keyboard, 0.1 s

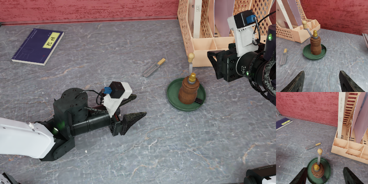R 212 457 435, -35 44 82, 92 0 40, 60. L -3 576 346, 88 20 42, 43 -2 -90, 60. Camera 714, 0 83 56, 100 0 0

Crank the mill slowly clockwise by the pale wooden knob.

R> d1 f2 w1
